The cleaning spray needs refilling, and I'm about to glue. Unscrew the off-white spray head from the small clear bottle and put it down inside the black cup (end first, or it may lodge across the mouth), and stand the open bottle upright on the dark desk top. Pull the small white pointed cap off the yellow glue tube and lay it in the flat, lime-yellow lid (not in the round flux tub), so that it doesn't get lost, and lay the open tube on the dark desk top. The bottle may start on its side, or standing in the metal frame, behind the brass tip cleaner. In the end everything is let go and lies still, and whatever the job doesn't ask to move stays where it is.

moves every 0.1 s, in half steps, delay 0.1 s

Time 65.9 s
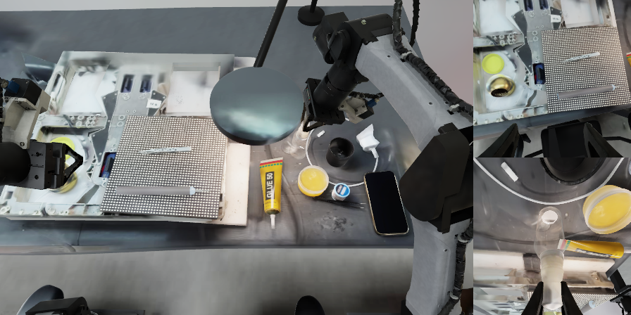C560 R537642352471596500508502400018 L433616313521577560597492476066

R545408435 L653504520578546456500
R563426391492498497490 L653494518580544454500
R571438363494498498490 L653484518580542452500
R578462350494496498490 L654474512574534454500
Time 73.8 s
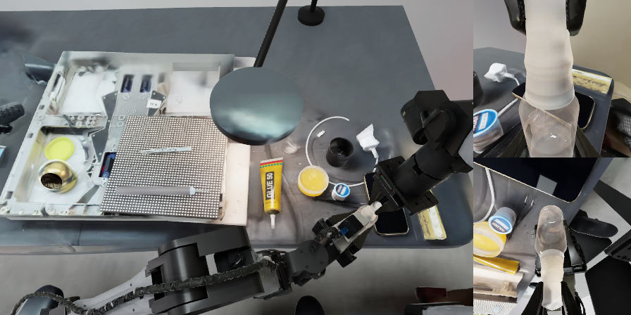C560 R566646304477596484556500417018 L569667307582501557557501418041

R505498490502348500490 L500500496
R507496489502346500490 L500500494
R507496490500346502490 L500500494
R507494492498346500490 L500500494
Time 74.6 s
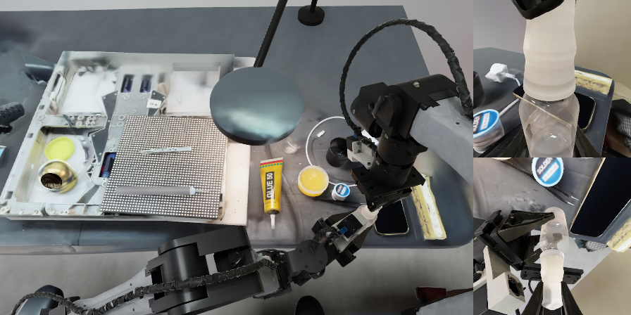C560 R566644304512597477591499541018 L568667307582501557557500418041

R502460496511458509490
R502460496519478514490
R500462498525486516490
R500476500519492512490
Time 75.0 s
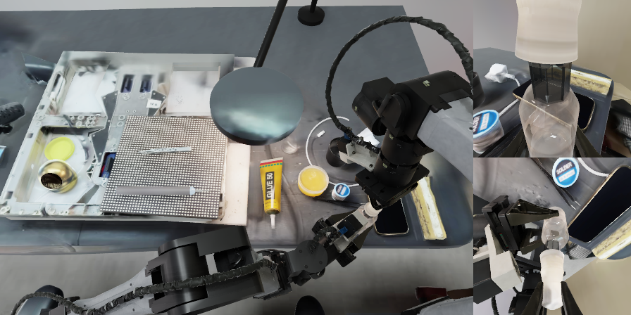C560 R567638304510598486583500555018 L569667306583501555555500417041

R498492498508494507490 L498500506
R498502496 L495500512
R498506494 L495500512
R499506492 L495502508
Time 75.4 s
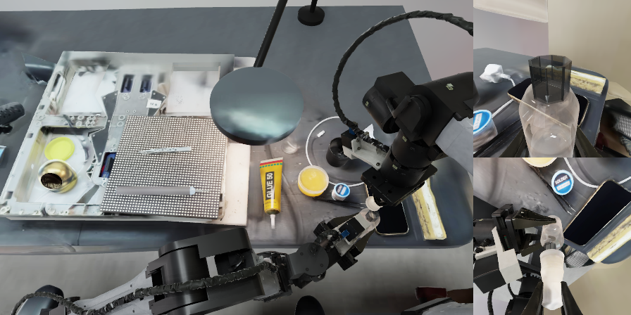C560 R567636304508599491582499557018 L569667305584501555555500416041

R499506492 L498500506
R499506492 L498500504
R499504492 L498500504
R500502496 L498500504
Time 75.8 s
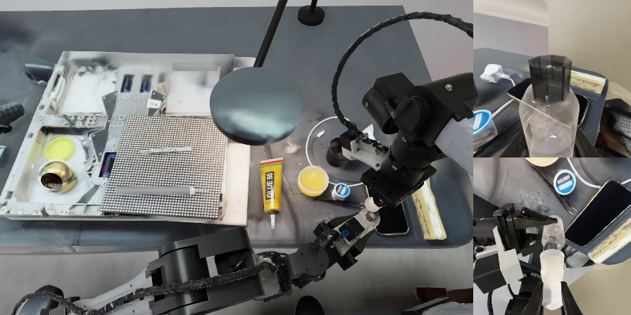C560 R566637304507599490582500557018 L569667305584501555555500416041

L498500504
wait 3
R499500514502500502490 L500500502500500502522
R500500530 L500500502500500502522
R494512574504500502490 L498500500500500502520
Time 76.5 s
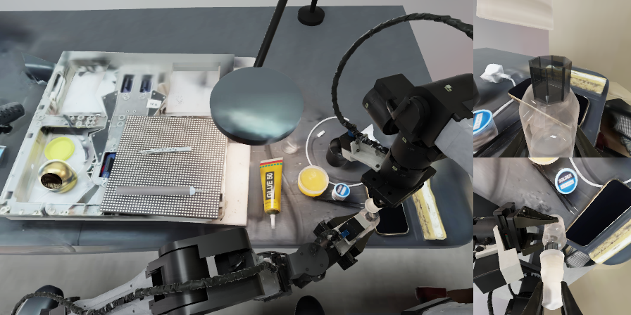C560 R567637304507599489582501557018 L569667305584501555555500416061

R489522615 L496500500
R484538651 L481498488
R483548661506498502490 L468494479
R484548655506498500490 L447478464496500496500
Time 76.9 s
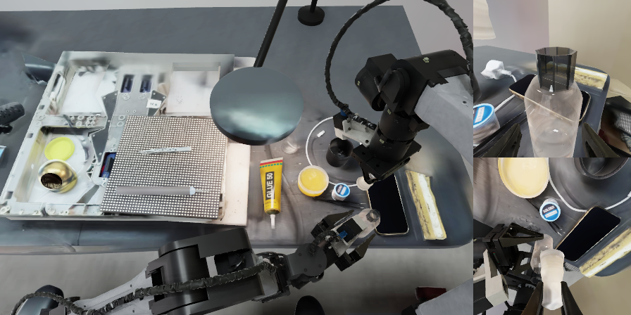C560 R565643324506599488583501556018 L566669305583503555555502417061

R484546647506498500490 L435468453495500492500
R487536617 L424460452477498482500
R491530592 L422452450462496473500
R496518552 L419444462441494461500
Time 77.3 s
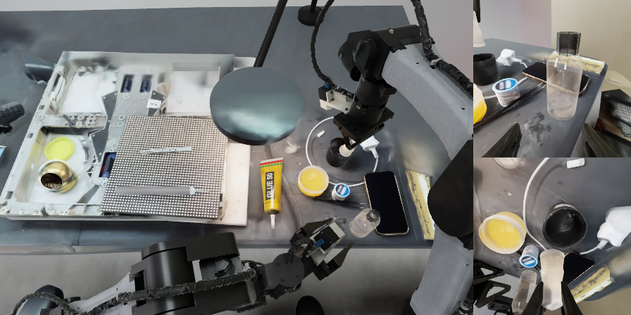C560 R563649344505600492582500557018 L552669299582509556557495418061

R500510528 L416442469425490454500
R501508508 L414446475416488451500
R502506502 L412458475409486453500
R502508502 L410474475405484454500
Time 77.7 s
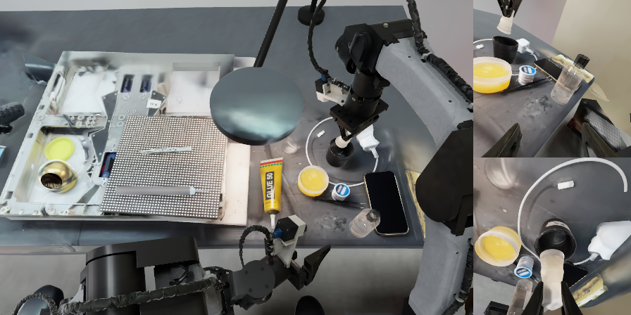C560 R562650347505600493582500557018 L537660295581513557556455431061

R502508504 L410484473403480458500
R502510504 L414494473407480463500
R502508502 L416498475410480465500
R502506500 L429508480426482474500
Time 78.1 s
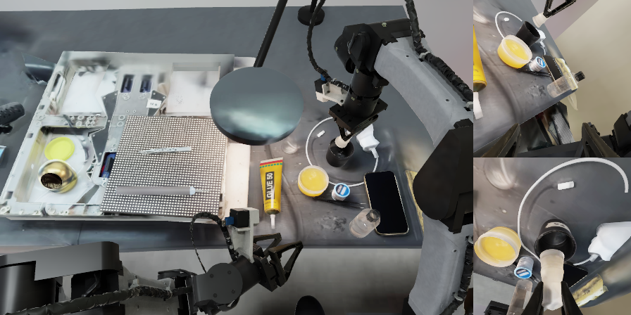C560 R562651348505599491582501557018 L523654291579520558547419464061

L445516482437486483500
L467522485454492492500
L479526488470496498500
L489528491482498503500
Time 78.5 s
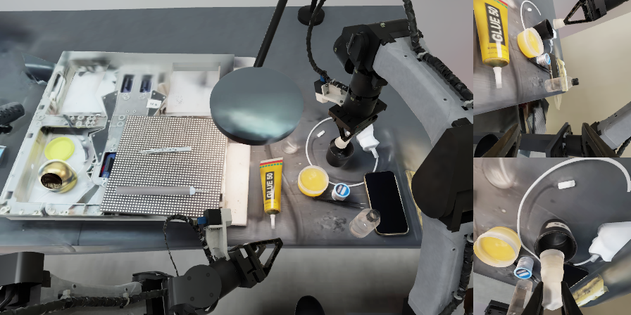C560 R562651348505599491582501557018 L516652289578526557539409487061

L492524493488500505500
L496516496492502503500
L498512496496502504500
L498508496
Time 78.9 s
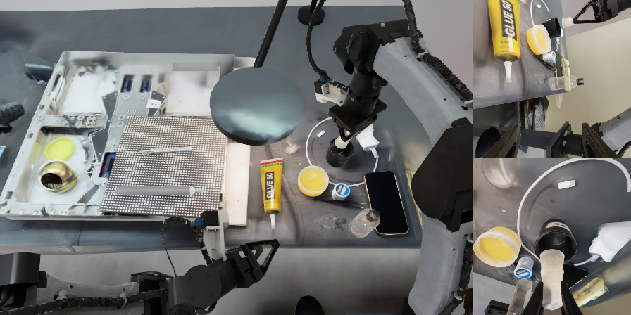C560 R562651348505599491582501557018 L515654289577529557540409491061

L498508496
L498506496
L498502496
L500500498
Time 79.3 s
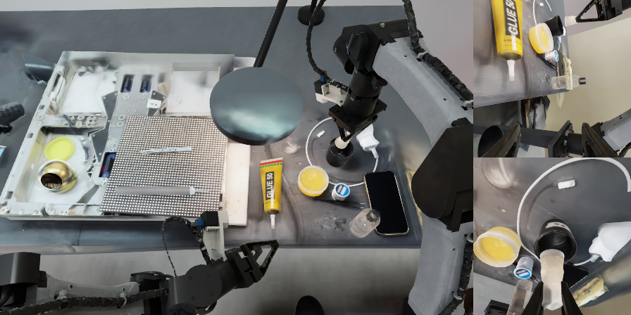C560 R562651348506599491582501557018 L515656288577530556542409492061

hold
hold
hold
hold
R502508500 L500498500500500500462
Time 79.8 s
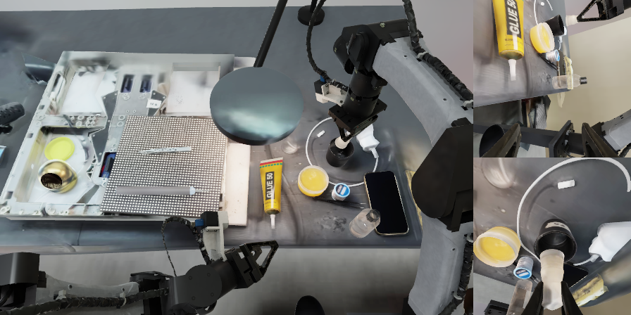C560 R562651348506599491582501557018 L515656288577531556542409492061

R504516500 L500498500500500500462
R506536502 L500500500500500500480
R508554503
R506564504
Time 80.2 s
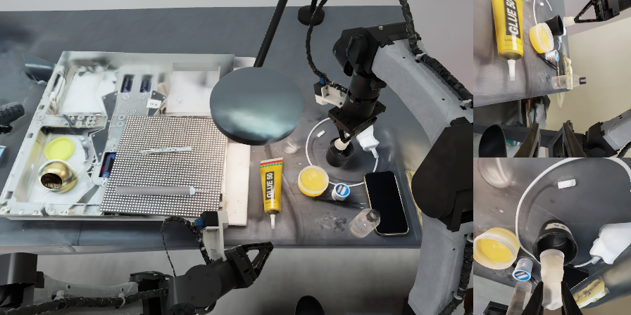C560 R563655347506599489582501557018 L515655288577530556542409492024

R503566508
R501556510
R499548512506500502490
R499532512506500502490
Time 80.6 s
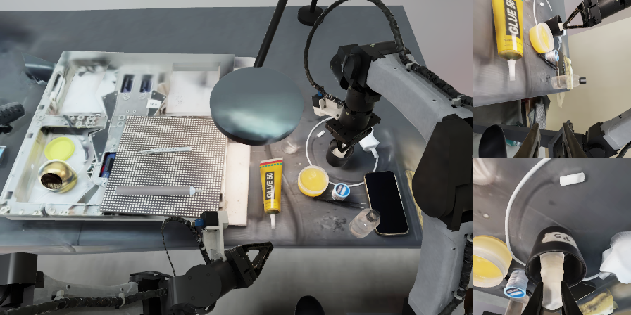C560 R563663347506599489582501557018 L515655288577530556542409492024

R499522508
R500516504
R502512500
R502510498
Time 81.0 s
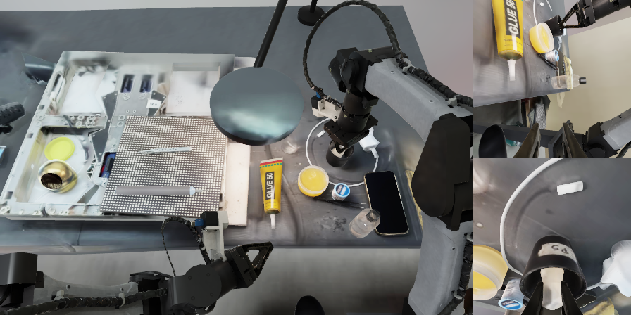C560 R563665348506599491582500557018 L515655288577530556542409492024

R500508498
R500508498
R500506498
hold
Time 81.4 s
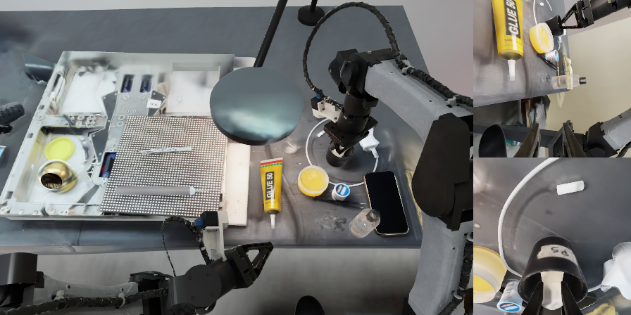C560 R563666348506599491582501557018 L515655288577530556542409492024

hold
hold
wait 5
R500498500500500500514
R500498500500500500511
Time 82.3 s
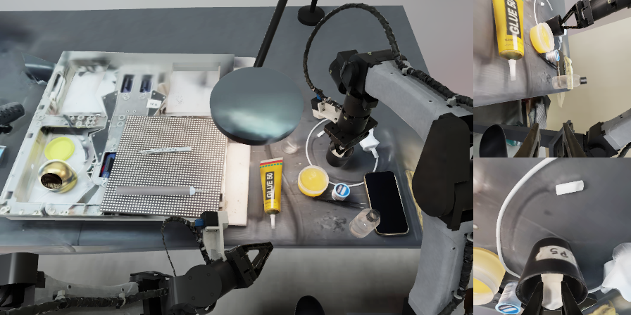C560 R564666348506599491582500557019 L515656288577531556542409492024

R500498500500500500509
hold
hold
hold
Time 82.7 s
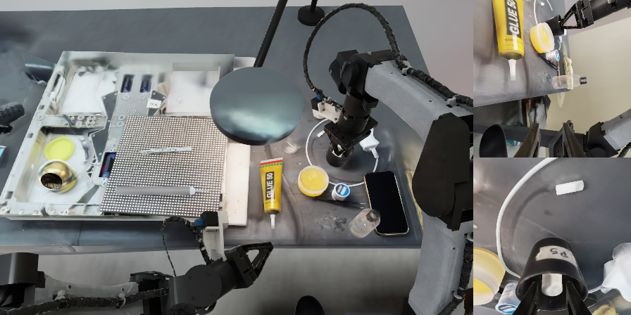C560 R564666348506599491582501557029 L515655288577530556542409492024

R500492500
R500486500
R500466498
R500448500
R491434489506506502500
R482430473508510505500
R461446435513524511500
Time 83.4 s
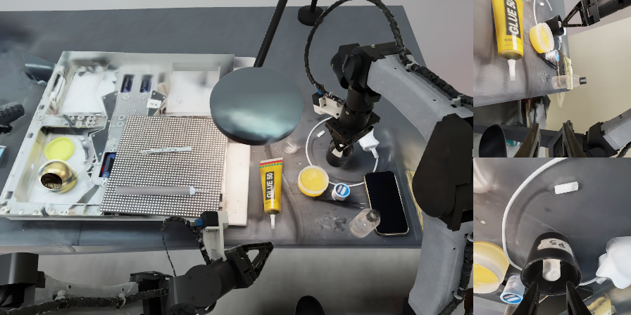C560 R564661348505600492583500556029 L515655288577530556542409492024

R441458407521536518500
R416478389530546524500
R404488398540554529500
R397496412546560532500
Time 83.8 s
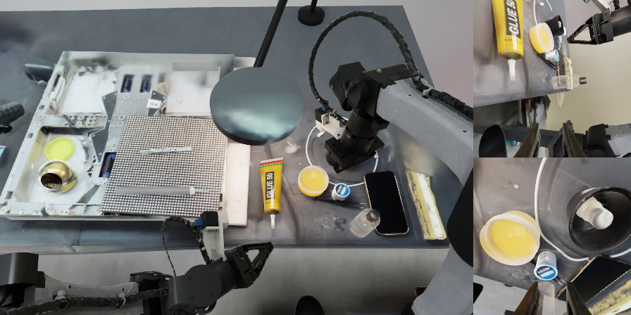C560 R556658326500600498590501543029 L515655288577530556542409492024

R394498425548566534500
R383496457550564528500
R377492480550562522500
R376490518551556510500
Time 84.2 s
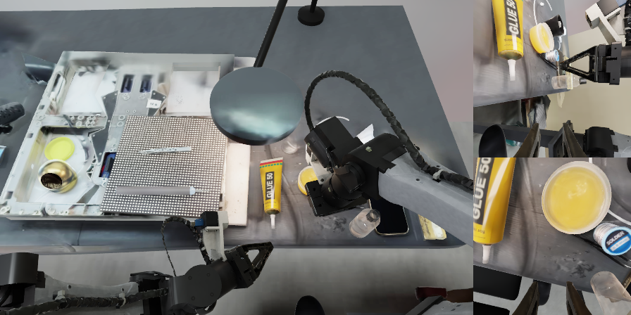C560 R539660309492598516597504524029 L515655288577530556542409492024

R385488539550554504500
R412488551542548499500
R428482555538540499500
R456476547530530502500
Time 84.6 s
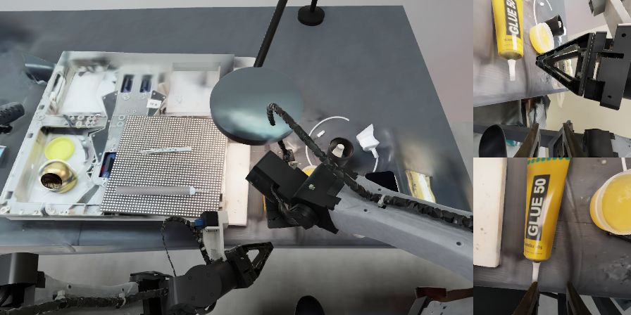C560 R523662310499595532600498508029 L515655288577530556542409492024

R473476536524522504500
R486480527518516503500
R488484521514512503500
R488486519512508503500
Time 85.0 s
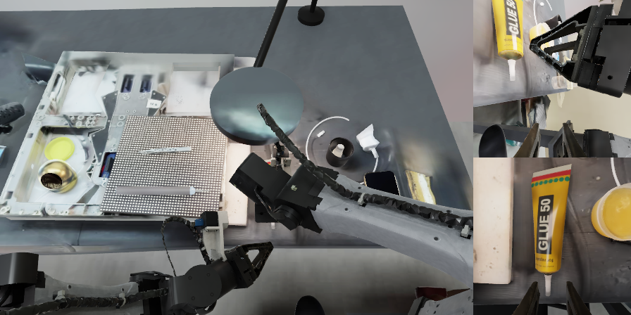C560 R521661312502593538600498501029 L515655288577530556542409492024

R487486517512506503500
R487486517510504503500
R487486515510504503500
R489488513510504503500
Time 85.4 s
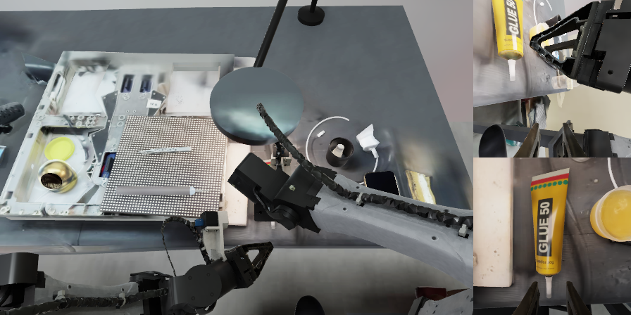C560 R520660313502592539600498499029 L515655288577530556542409492024

R493492510506502502500
R496496506
R498496504
hold
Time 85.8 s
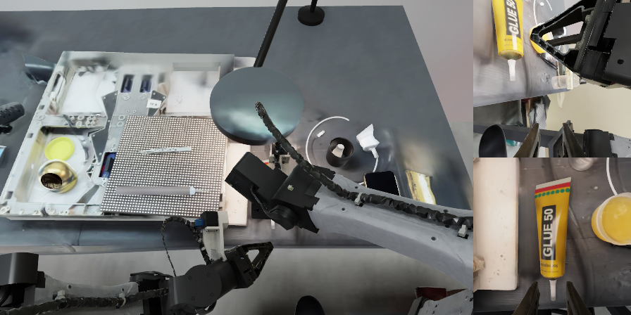C560 R520659314502591542600499498029 L515655288577530556542409492024

hold
hold
hold
R502504502500500500532
R502506502500500500532
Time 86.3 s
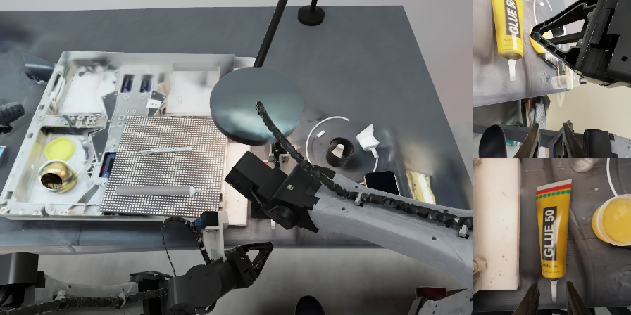C560 R519659314501591542600499498043 L515655288577530556542409492024

R501526510500500500517
R503544518
R506566527
R512580529
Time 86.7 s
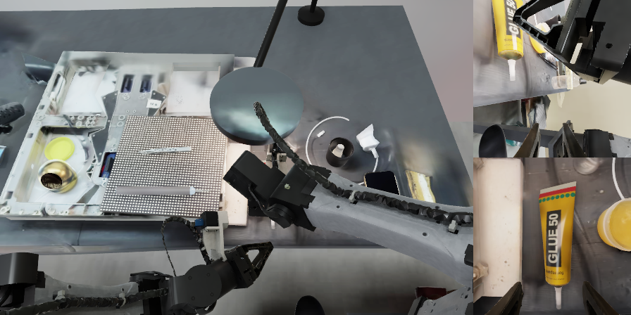C560 R519663317501590543600500497060 L515655288577530556542409492024

R508572525
R502558520
R497536512
R500524504
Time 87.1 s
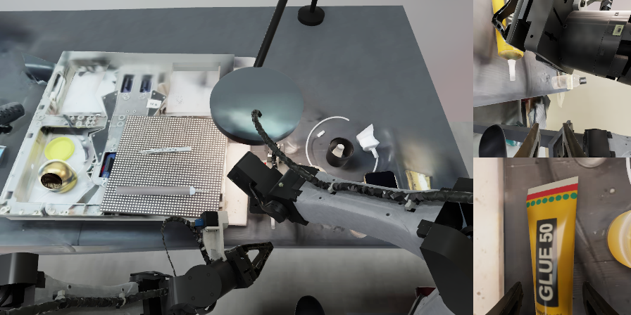C560 R519672322503590543600499496060 L515655288577530556542409492024

R502518496
R507518492
R509518491494498498500
R509518489494498498500
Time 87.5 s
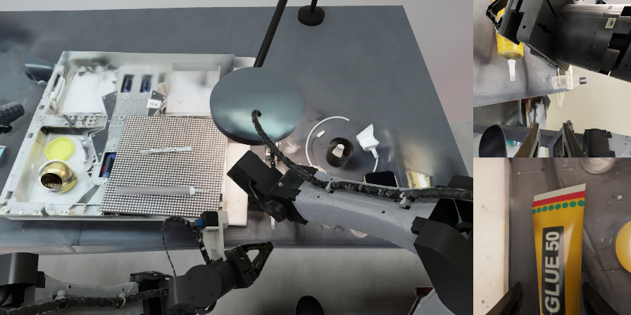C560 R519672323501589545600501497060 L515655288577530556542409492024

R509518487494498498500
R509516487494498498500
R509514489494498498500
R505510492
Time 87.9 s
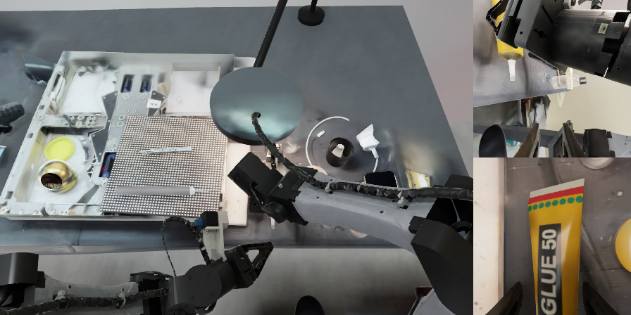C560 R520674322502590544600499497060 L515655288577530556542409492024

R502506496
R500504496
hold
hold
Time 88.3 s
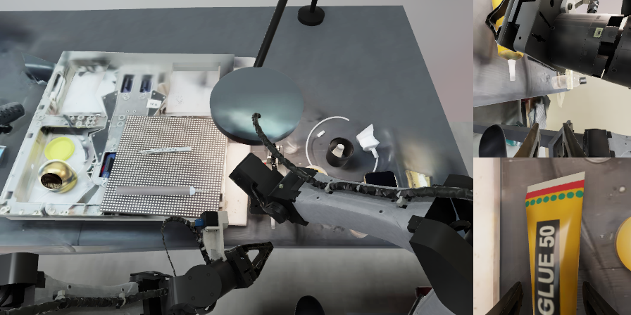C560 R520674322502591542600499497060 L515655288577530556542409492024

hold
R502500498500500500460
R502500500500500500460
R500500500500500500460
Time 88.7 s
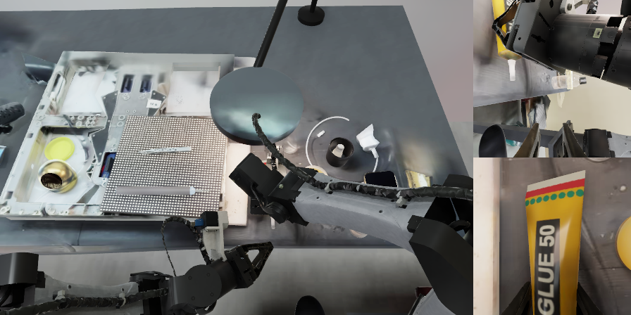C560 R520675321502591542600499498028 L515655288577530556542409492024

R500498500500500500473
R500500500500500500474
R500500500500500500474
R500496498
R500494498
R501482492500498504490
R501468486501498508490
R502448472504496528490
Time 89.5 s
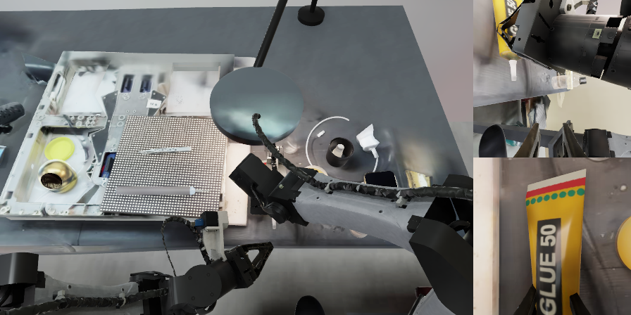C560 R520675321501591542600500498028 L515655288577530556542409492024

R499426462508496547490
R493412459515494565490
R480406470520494580490
R473420482518494576490
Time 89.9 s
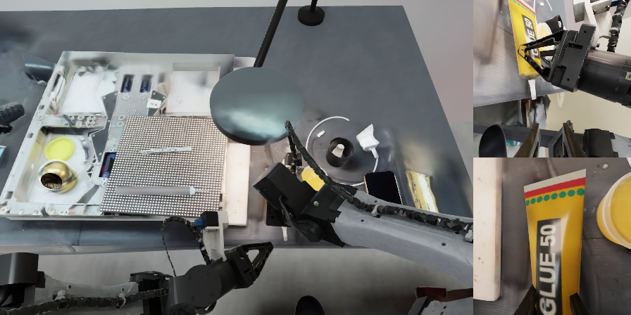C560 R525667311481588543598521501028 L515655288577530556542409492024

R467432489515494567490
R462442503512496549490
R463450507511496537490
R469456514512498527490
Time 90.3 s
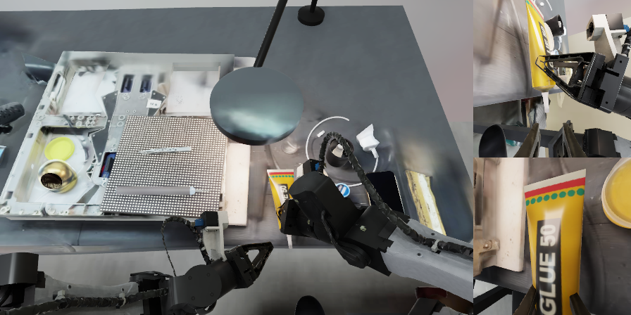C560 R524663308462581544591541503028 L515655288577530556542409492024

R475462514510500521490
R481464515511502517490
R481464515511502517490
R483464515511502515490
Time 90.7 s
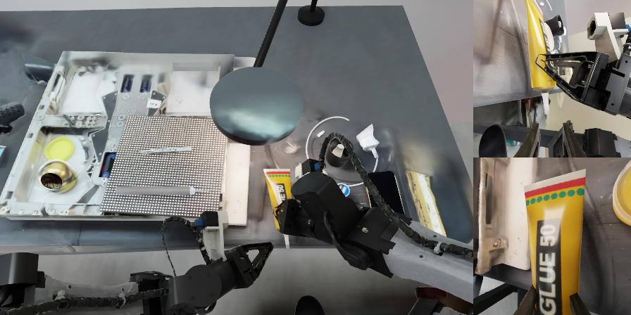C560 R523662308459579545589545504028 L515655288577530556542409492024

R485468513509502513490
R491480509505500508490
R494490506
R498494502
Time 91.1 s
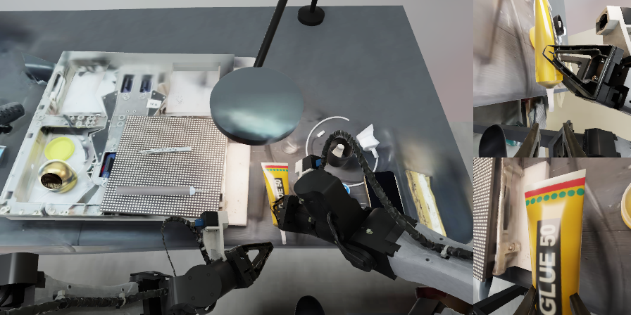C560 R521659310454575547587549505028 L515655288577530556542409492024

hold
hold
hold
hold
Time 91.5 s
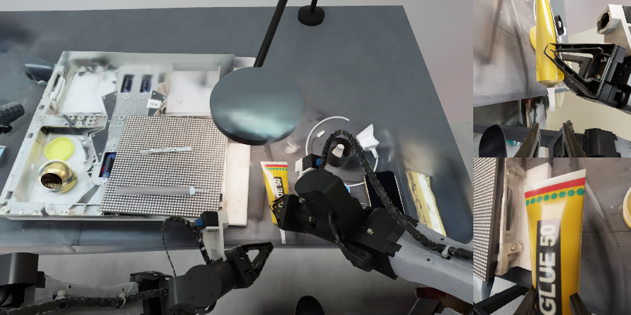C560 R521659310454575548587550505028 L515655288577530556542409492024

hold
L510504507
L521506514
L540512527
L557502541
L559494539503500492500
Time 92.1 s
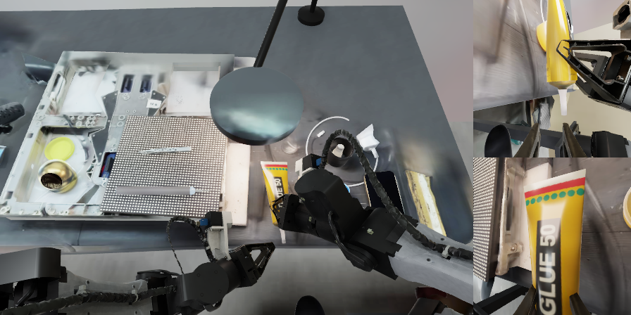C560 R521658310454575548587550505028 L518661291575534556545411494024

L552488530505502490500
L537484519505502492500
R488496497 L529480516505502492500
R482492497499496508490 L521478514505502492500
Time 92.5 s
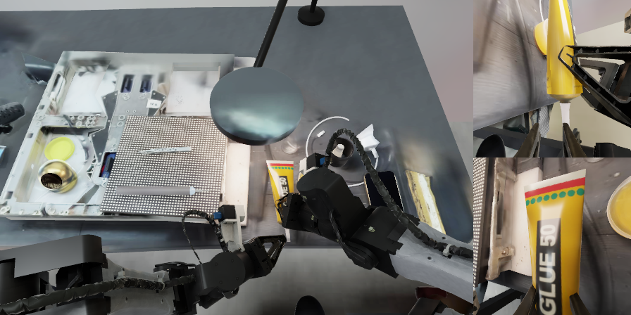C560 R524660311459577549589546503028 L522662294576534556544411494024

R480492496499496508490 L521478514505502492500
R480492494499496508490 L519478512505502492500
R480492494499496508490 L519478512504500494500
R478492494499496508490 L519478512504500494500
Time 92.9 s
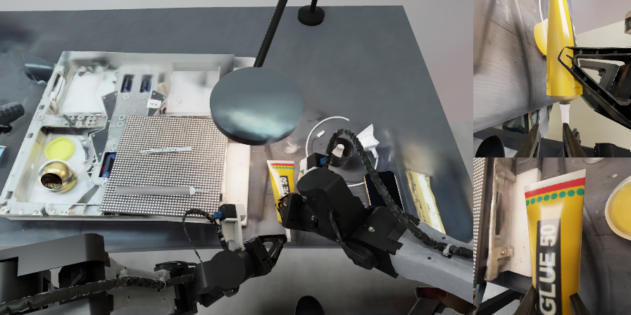C560 R524660311459577549589546503028 L523662294576533556544410494024

R478492494499496508490 L519478512504500494500
R478492494499496510490 L517478509504502494500
R478490494499496510490 L515480507504502494500
R478492494499496510490 L516480505504502494500
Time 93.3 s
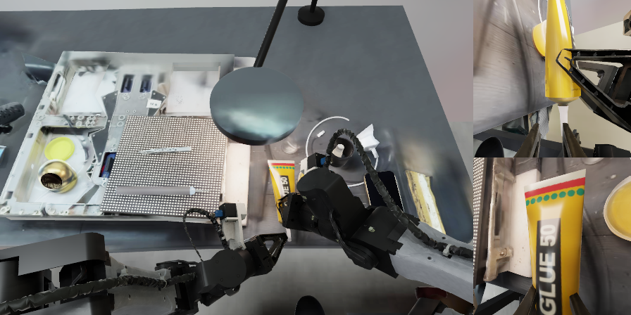C560 R524660311459577550589545503028 L523662295576533556544410494024

R478490494499496510490 L516480505502500494500
R478490494499496510490 L510476501502500494514
R478490494499496510490 L504474496502500494514
R478492494499496510490 L508474497502502494508
